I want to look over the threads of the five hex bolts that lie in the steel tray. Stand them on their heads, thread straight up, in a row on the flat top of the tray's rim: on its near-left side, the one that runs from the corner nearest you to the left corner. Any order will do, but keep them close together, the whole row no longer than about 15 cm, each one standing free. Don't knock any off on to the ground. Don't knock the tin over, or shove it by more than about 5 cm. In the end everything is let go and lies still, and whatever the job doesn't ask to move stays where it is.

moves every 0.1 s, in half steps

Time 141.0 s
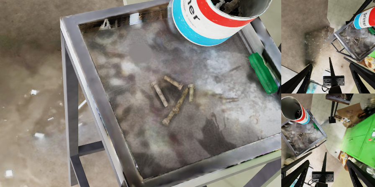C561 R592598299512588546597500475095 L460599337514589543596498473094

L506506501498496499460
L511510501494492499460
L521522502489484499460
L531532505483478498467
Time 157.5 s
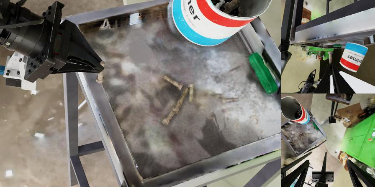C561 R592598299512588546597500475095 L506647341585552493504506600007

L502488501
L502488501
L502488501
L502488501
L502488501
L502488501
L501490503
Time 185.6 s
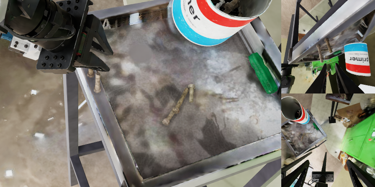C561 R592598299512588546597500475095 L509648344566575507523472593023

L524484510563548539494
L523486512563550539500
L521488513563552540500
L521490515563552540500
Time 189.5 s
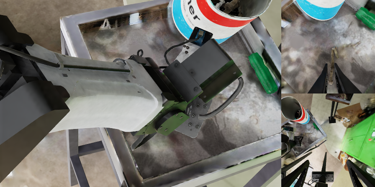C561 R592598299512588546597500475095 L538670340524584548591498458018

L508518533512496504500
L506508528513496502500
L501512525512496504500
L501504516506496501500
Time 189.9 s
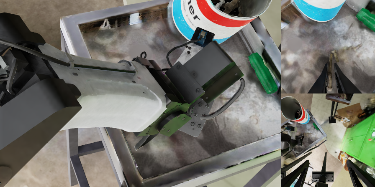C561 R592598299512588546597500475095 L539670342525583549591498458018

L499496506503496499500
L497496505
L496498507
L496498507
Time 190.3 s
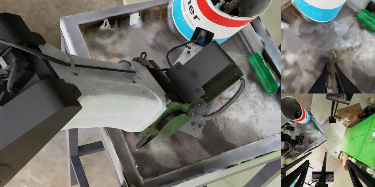C561 R592598299512588546597500475095 L539670342525583550591497459018

L496498507
L496498507
L496498507
L497498505
L497498505
L497498505
L497498505
L497498505
L497498505
L497498505
L499500506
L499500506503500499500
L499502506
L501502507
L501502507504500497482
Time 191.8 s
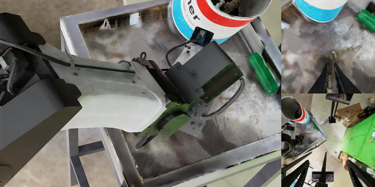C561 R592598299512588546597500475095 L539670342525583550591497459012

L499502506503502499482
L502502505503502499495
L499506502500502500495
L501502503500502500495
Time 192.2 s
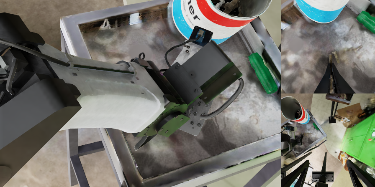C561 R592598299512588546597500475095 L539670343525582551591497459006

L501502503
hold
L501502503
L501502503
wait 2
L504502500
L504502500
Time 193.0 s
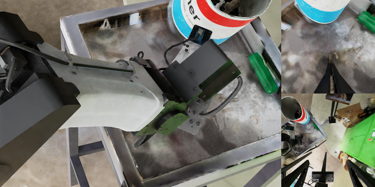C561 R592598299512588546597500475095 L539670343525582551591497459006

L503502499
L503502499
L503502499
L503502499
L503502499
L509478504503500495495
L514452507507500490495
L512442504506504492495
L508430497505508494495
L502424483504518496495
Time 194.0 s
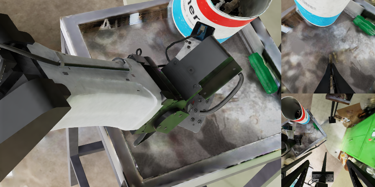C561 R592598299512588546597500475095 L539666343528581551590496457006

L496426471501528498495
L488442456500538500495
L479462443498546504495
L476484432498552508495
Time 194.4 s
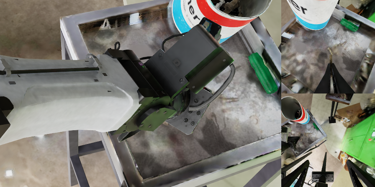C561 R592598299512588546597500475095 L538659337537581546581496442006

L480494428499556506495
L489500432500552504495
L495504439501548503495
L506506456501534498495
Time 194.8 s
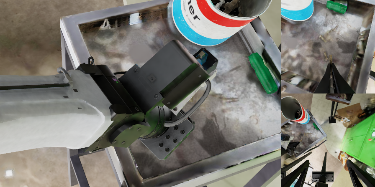C561 R592598299512588546597500475095 L533662327542584534566498425006

L512510468501524498495
L515498483503514495495
L515490492503508495495
L514488494503506495495
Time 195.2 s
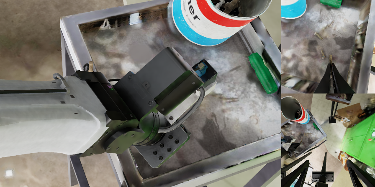C561 R592598299512588546597500475095 L533664325544584531561498421006

L513488493503506495495
L513490493502504496495
L512490495
L512490495
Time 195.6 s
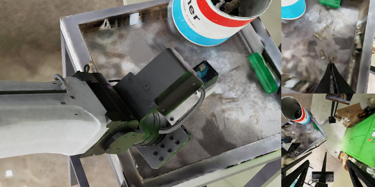C561 R592598299512588546597500475095 L533664325544584531561498421006

L509490496
L509490496
L509490496
L509490496
L509490496
L509490496
L508490497
L506490501
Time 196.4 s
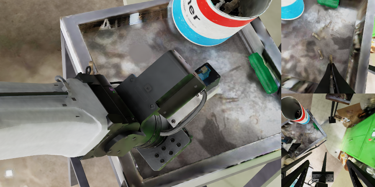C561 R592598299512588546597500475095 L534664324544584531560498420006

L505490503
L505490503
L505490503
L505490503
L505490503
L505490503
L505490503
L505490503
L507500504502500496495
L511512505503500495495
L512522504
L505534498501502498495
L497546492
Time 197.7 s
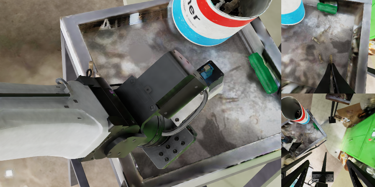C561 R592598299512588546597500475095 L536664325548581533559497420006

L491550491
L492542494
L494536495
L494526495
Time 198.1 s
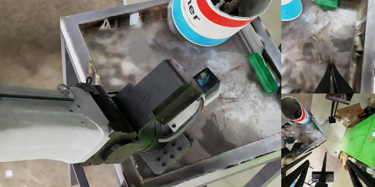C561 R592598299512588546597500475095 L536667324548581532559497419006

L492518494
L492518494
L490518493
L490518493497500505517
L490518493497500505517
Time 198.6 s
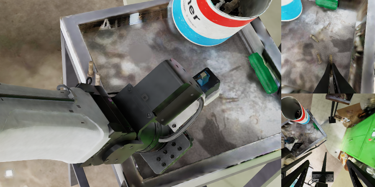C561 R592598299512588546597500475095 L536667324548581533559497419015

L490518493497500505514
L490518493
L490518493
L490518493
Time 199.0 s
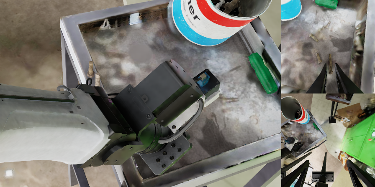C561 R592598299512588546597500475095 L536667324548581532559497419022

L491516496
L495512497
L496510500
L496510498
L496510498
L496510500
L496510498
L496510498
L496510500
L496510498
L496510498
L496510500
L496510500
L503486504501500498500
L511462510504500496500
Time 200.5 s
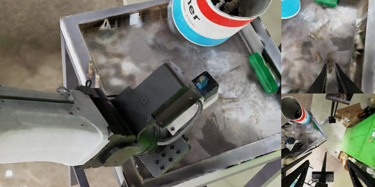C561 R592598299512588546597500475095 L536668323548582532559497419022

L514452512500500500500
L518442513497500505500
L522446513490500515500
L514466507481500529500
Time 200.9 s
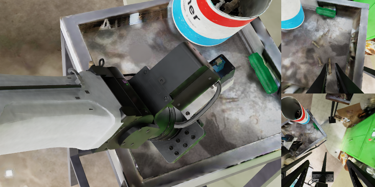C561 R592598299512588546597500475095 L541659327547583531559497419022

L504492497470502543500
L491520487461500556500
L471530472453500568500
L461526462449500575500
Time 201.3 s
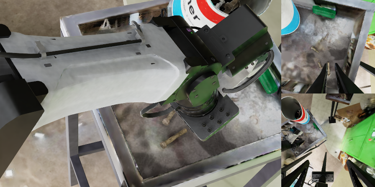C561 R592598299512588546597500475095 L546657329529594519559498419022

L445522454448500577500
L429520449447500579500
L416522444451498572500
L414520448457498563500
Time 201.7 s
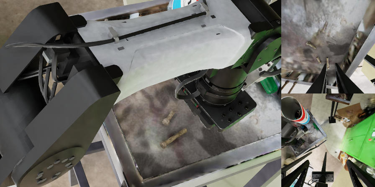C561 R592598299512588546597500475095 L544660327501600500558499419022

L420520455466498550500
L437520470475498537500
L453514478483498525500
L467508486487500516500
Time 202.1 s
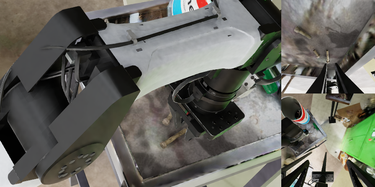C561 R592598299512588546597500475095 L538663323487599491558500419022

L474502489492500512500
L478500491493500510500
L478502491493498510500
L478502491493498510500
L478502491492498512500
L478500491493498510500
L478500491493498510500
L478502491493498510500
L478502491493498510500
L478502491493498510500
L478502491493498510500
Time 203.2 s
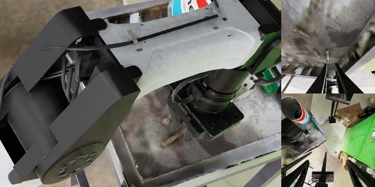C561 R592598299512588546597500475095 L538663323487599490558500419022

L488512501496496503500
L500522513503494495500
L505530521504492493500
L510530525507492490500
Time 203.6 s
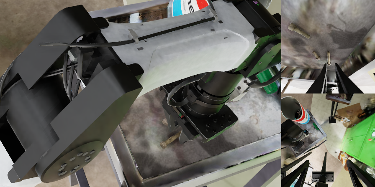C561 R592598299512588546597500475095 L537666324487599490559499419022

L512524521507492490500
L505526512504492493500
L504520506502492496500
L504512506502492496500
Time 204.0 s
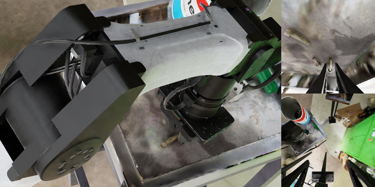C561 R592598299512588546597500475095 L537670325489599491561499420022

L502506505501494498500
L496506503
L495504502
L495504502
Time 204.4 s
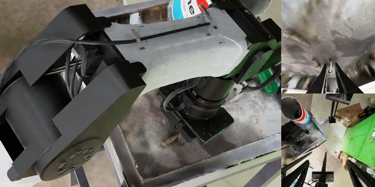C561 R592598299512588546597500475095 L537671325489599491561499421022

hold
hold
hold
hold
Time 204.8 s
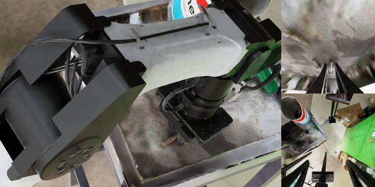C561 R592598299512588546597500475095 L537671325489599491561499421022

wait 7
L501498498
L501500498
L500502500
hold
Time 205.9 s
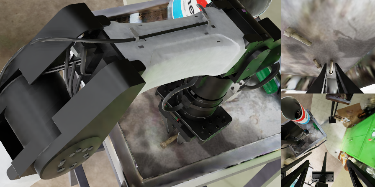C561 R592598299512588546597500475095 L537671325490599491563499422022

L501502498500500500478
L501502498500500500478
L501502498500500500492
L501502498500500500495
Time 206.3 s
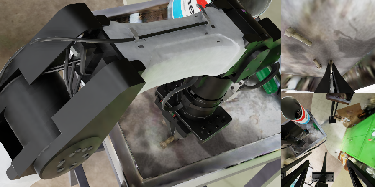C561 R592598299512588546597500475095 L537671325490599491563499422006

L501502498500500500495
L501502498500500500495
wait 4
L497484496501500498495
L494466495502500496495
L487452494
L485436495501500494495
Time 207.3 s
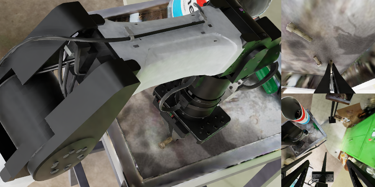C561 R592598299512588546597500475095 L536669324491599491563499422006

L478420496501498489495
L469412495498496486495
L462400505496492473495
L463394515494490463495
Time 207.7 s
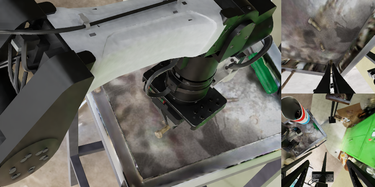C561 R592598299512588546597500475095 L532656325501600491566493425006

L471392530496490446495
L483394543497490434495
L495402555504494426495
L504404567511496420495
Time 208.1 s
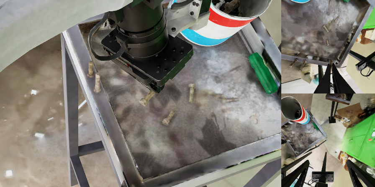C561 R592598299512588546597500475095 L525642332531595491569471434006

L509408576522502417495
L509410581529506416495
L504412587539510417495
L501414592548512417495
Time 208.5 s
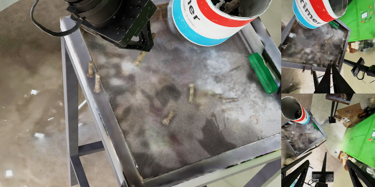C561 R592598299512588546597500475095 L521634342560580500561455435006

L490426591558516420495
L482432589565518423495
L470444579574520428495
L461448568582522434495
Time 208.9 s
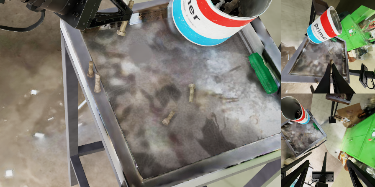C561 R592598299512588546597500475095 L513633355585551515544450425006

L449464544590526440495
L443474529598528446495
L448502510595528458495
L457528496588526468495
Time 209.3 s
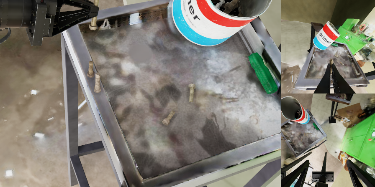C561 R592598299512588546597500475095 L502638358595523523530467410006

L479536492573524479495
L493532492564520485495
L503514499552514490495
L505508503541510494495
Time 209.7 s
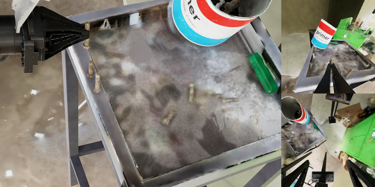C561 R592598299512588546597500475095 L501647356597513520522482404006

L504496504531506496495
L502490505523504498495
L503490504516504499495
L501494503512504499495
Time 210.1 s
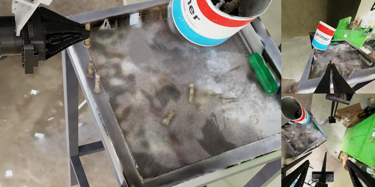C561 R592598299512588546597500475095 L501647356598510520521490403006

L501494503510504498495
L500494504510504498495
L502496505510504498495
L502498505509502500495
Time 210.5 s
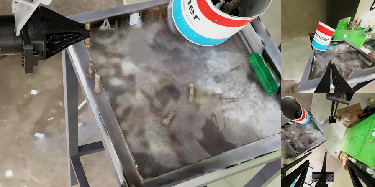C561 R592598299512588546597500475095 L501647356598509519520491402006

L502498505509502500495
L502500505507502499495
L500500504507502499495
L500500504507502499495
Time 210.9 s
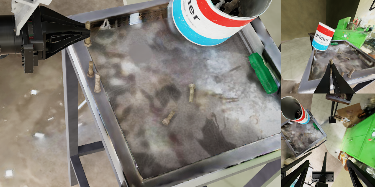C561 R592598299512588546597500475095 L501646356598509519520492402006

L500500504506502501495
L502500505506502501495
L502500505
L502500505507502499495
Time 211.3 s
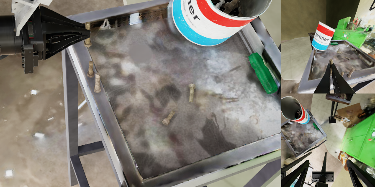C561 R592598299512588546597500475095 L501647356598509519520492402006

L500498504507502499495
L500498504507502499495
L500500504507502499495
L502500505506502501495
L500516500509502500495
L499530497509500500495
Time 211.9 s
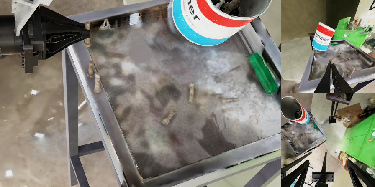C561 R592598299512588546597500475095 L501647356598509519520492402006

L496540494511500501495
L496540491511500501495
L496530498513498502495
L496526503513498500495
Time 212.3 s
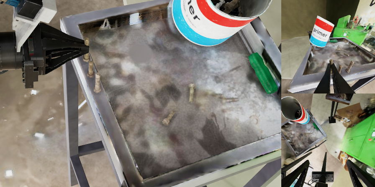C561 R592598299512588546597500475095 L501653354598510519520491402006

L496522507513498500495
L497518510513498502495
L497502510511498501495
L497494510511498501495
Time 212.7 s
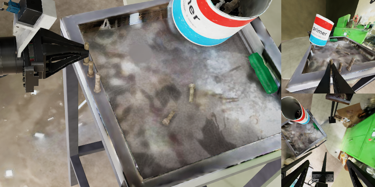C561 R592598299512588546597500475095 L501656353598509519520493402006

L497494510509498500495
L497494510509498500495
L497494510509498500495
L497494510508498502495
L497496510508498502495
L497496510508498502495
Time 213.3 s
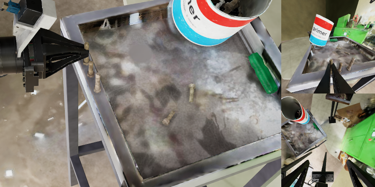C561 R592598299512588546597500475095 L501655353598509519520494402006

L497496510508498502495
L497494510506498501495
L497494510506498501495
L497494510506498501495
L497494510506498501495
L497496510506498501495
L497496510506498501495
L497490510507498499495
L498484508505498498495
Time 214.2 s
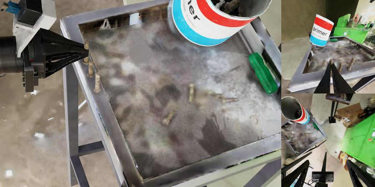C561 R592598299512588546597500475095 L500655353598509519520495402006

L495482515505498498495
L494482521505498498495
L494484521507498499495
L498484517507500499495
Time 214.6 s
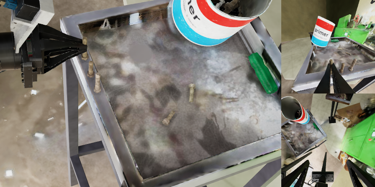C561 R592598299512588546597500475095 L500654355598508520521495402006

L501494507
L503502504504500502495
L501502503
L501502503
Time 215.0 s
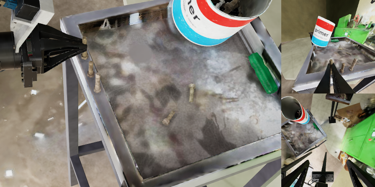C561 R592598299512588546597500475095 L500654355598509520521495402006

hold
hold
hold
L503500504
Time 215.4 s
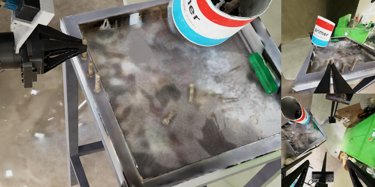C561 R592598299512588546597500475095 L500655355598509520521496402006

L503498504
hold
L500498504
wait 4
L501502503
L501506503501500503495
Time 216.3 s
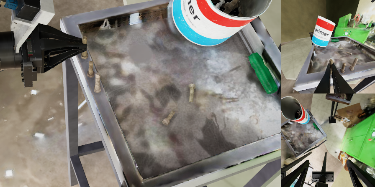C561 R592598299512588546597500475095 L500655355597509521521497402006

L502510501
L502510501
L499506502
L499504502
